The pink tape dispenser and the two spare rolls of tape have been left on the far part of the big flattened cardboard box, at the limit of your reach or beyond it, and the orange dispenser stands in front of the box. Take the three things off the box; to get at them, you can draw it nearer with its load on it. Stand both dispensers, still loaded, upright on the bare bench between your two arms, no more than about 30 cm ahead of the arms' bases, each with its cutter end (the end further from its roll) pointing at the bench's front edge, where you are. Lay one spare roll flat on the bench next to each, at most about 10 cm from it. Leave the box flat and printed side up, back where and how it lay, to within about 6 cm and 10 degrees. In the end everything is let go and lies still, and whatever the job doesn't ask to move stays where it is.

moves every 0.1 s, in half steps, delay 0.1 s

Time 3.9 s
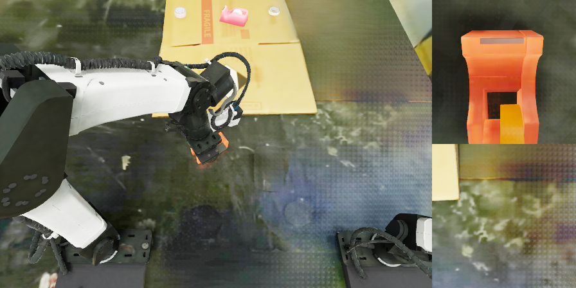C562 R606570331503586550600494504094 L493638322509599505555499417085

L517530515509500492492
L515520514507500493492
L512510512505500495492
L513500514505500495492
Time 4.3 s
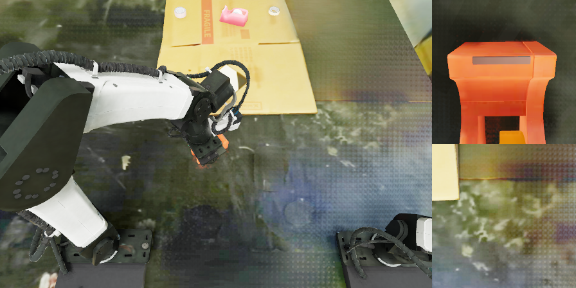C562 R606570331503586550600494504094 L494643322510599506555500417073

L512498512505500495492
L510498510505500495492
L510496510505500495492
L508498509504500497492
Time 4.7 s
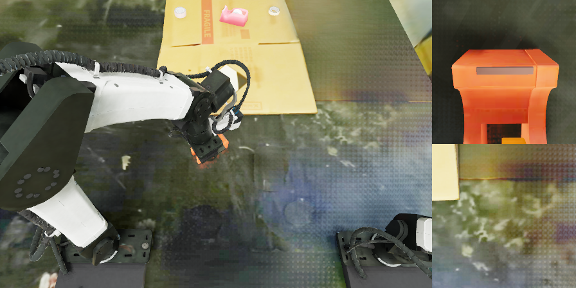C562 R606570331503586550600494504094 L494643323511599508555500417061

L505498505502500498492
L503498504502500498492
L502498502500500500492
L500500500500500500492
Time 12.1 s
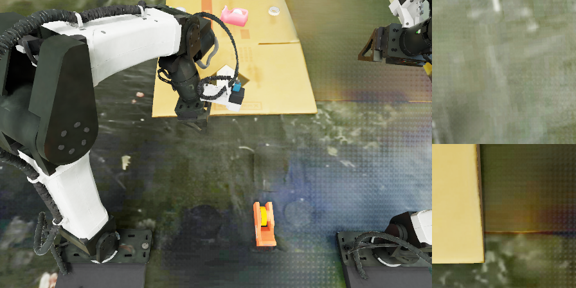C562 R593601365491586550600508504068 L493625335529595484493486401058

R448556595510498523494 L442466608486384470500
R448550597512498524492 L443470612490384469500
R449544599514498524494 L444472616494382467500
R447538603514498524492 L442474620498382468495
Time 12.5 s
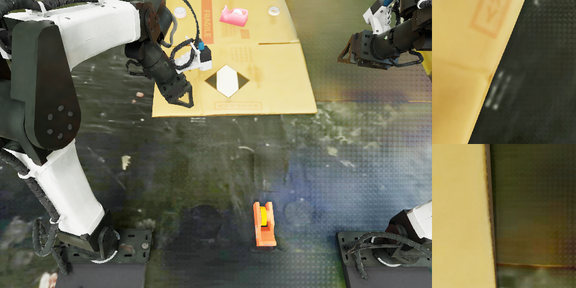C562 R588615376484586549599516503057 L480624353541591502549480415054

R446532607516498523494 L439472625502382467495
R446530605516498523493 L437470633508382468494
R447532599516498521500 L428474641513380469500
R451532590513498518500 L422492642514390475500
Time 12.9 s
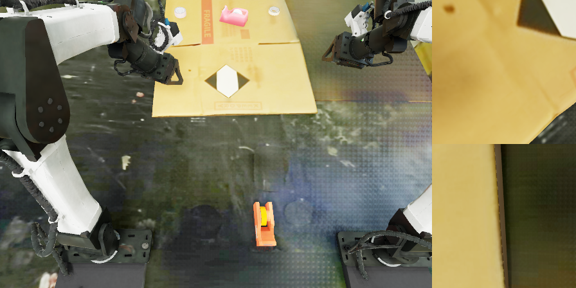C562 R583625389478583551597524503047 L470624370543586527585472455047

R454528582513498516500 L416510643515400481500
R458520571510498512500 L421530628512424486500
R462516562510498510500 L428530617513444492500
R467508553510498510500 L441506602517464495500
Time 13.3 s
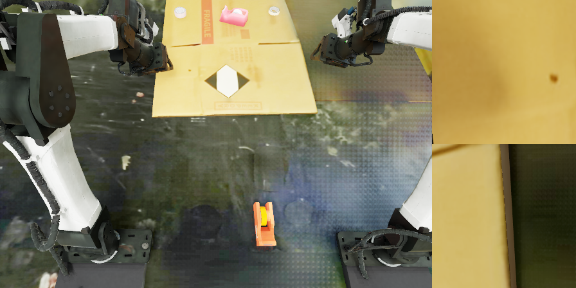C562 R579632398475581553596527504046 L461632385532584544594466496047

R471506542508498509500 L453486588520478496500
R473500531508498509500 L467468565520488498500
R476496525507498507500 L476462549516492499500
R477492520507498507500 L482462536514494499500
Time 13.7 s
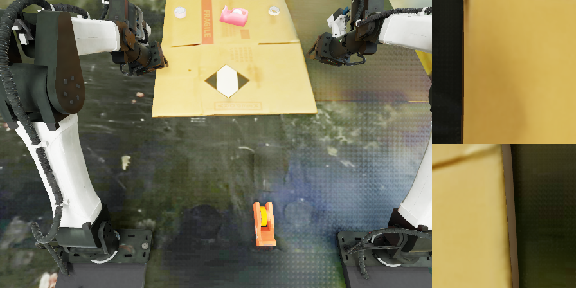C562 R578634402474580554596528503046 L456637393528582549593465505046

R477494520505498507500 L482464534512496500500
R479494518505498507500 L483468529512496500500
R479494518505498507500 L483468529512496500500
R482496513505496505500 L484474523510496500500
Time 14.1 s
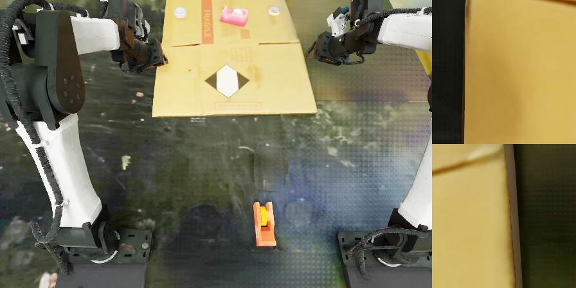C562 R577634403474580555596529504046 L456635395528581551593464505046

R488498510 L489480516506498501500
R495498505 L496488509
L501494504
hold
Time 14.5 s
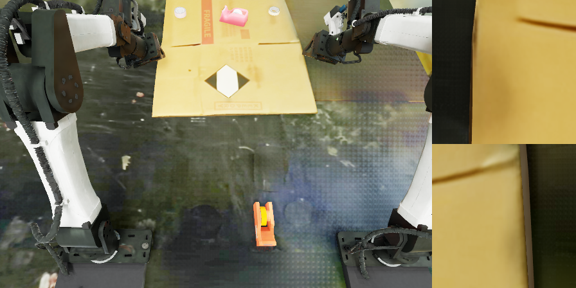C562 R575634404471578556595531506046 L454632398527579555593464505046

L501502496
L501502496
L501502496
L501502496
L501504496
L501502496
L501502496
L501502496
L501502496
L502502498
L502502498
L502502498
L502502498
L502502498
R496518501 L497520496
R492534499 L493538495
R490554500 L493558495
R489576496 L493578497
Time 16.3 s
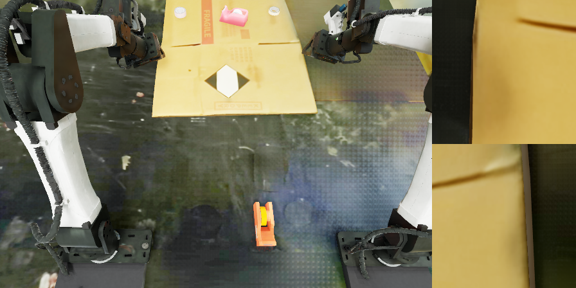C562 R575634405471577557595531506046 L454633398527579555593464506046

R477576488494502499500 L504568499
R469562485492502499500 L515548503
R448536483495494505500 L539518503507508495500
R436518481497488509500 L558502504508514488500
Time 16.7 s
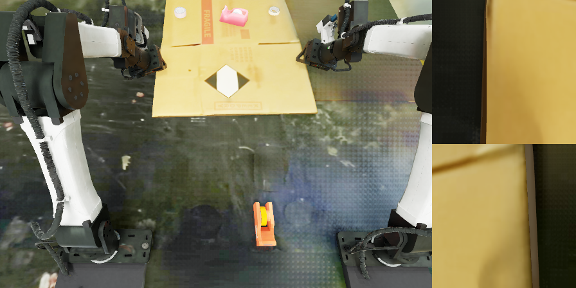C562 R572641405470577556595532507046 L454642397527581552593465507046

R427512477497484515500 L576500494505520483500
R407510470495478519500 L589500488502524479500
R390506465496472523500 L599498484503528473500
R373504458495466527500 L616494479503534469500
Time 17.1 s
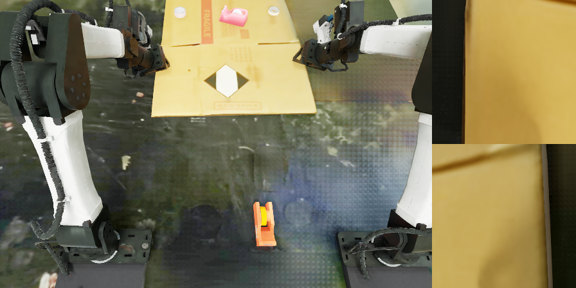C562 R570641405469577556594532508046 L456642397528580554593464504046

R381506446495468527500 L614496469501534469500
R421518435489478518500 L607498460501532471500
R483524428488494510500 L581502443498526476500
R513522412485500507500 L568502425494524479500
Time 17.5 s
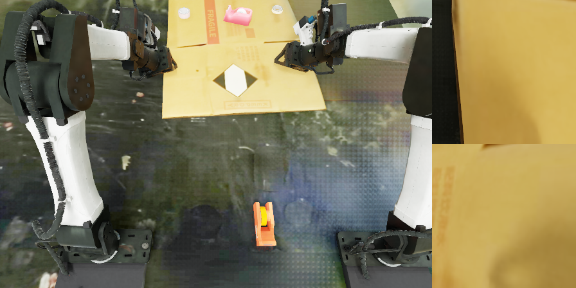C562 R553640402454571553589541523046 L462642396534578552592460499046

R518524387478502504500 L569498400490524477500
R522528374474504501500 L568500384486526478500
R526530373476508500500 L565492389490524479500
R528532373476508500500 L562492391491522481500
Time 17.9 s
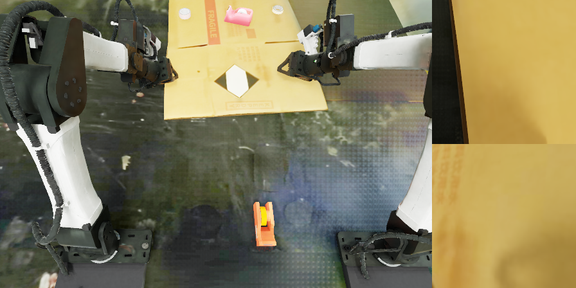C562 R554639391452571552588542523046 L464644386538578550591458497046

R529530377478508500500 L556492396491520483500
R530530383480510500500 L551492399493520485500
R530530383480510500500 L547492402495518485500
R532528383479510498500 L543492403496518487500
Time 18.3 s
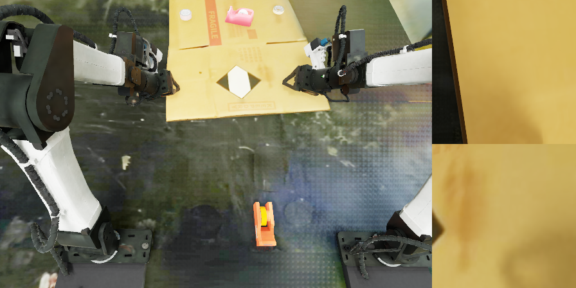C562 R557639377452571552588543521046 L466644373541578547590456494046

R532528384481512497500 L540492405496516487500
R534528384481512497500 L536492408496514489500
R534528386483512497500 L534492408498514488500
R535526388483512495500 L531492411498514490500
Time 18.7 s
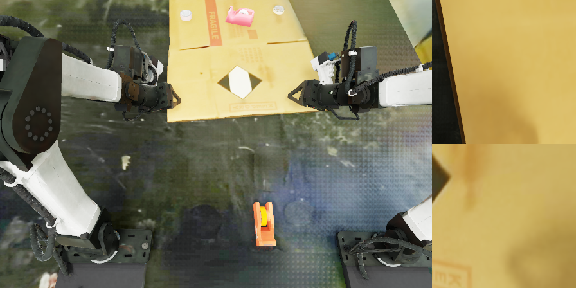C562 R559639364452571552587545519046 L468644361544578544589455492046

R535526390485514495500 L529492413498512490500
R535526392485514495500 L526490416498512490500
R533518399489514494500 L524490416500510490500
R529500411497512496500 L522490417500510490500
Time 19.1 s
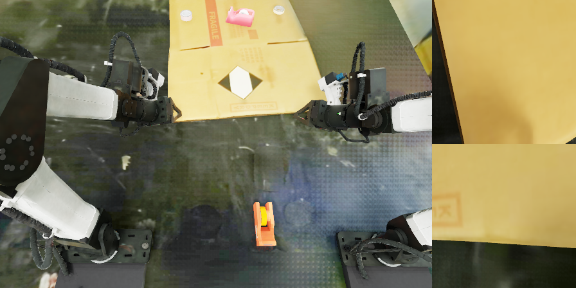C562 R562643348454574549588545514046 L469644350546578542588454490046

R526496420499512496500 L521490423501510492500
R527500424499510496500 L520490431501508492500
R523504437497510496500 L519490446503508491500
R520508443497510494500 L516490454503506491500
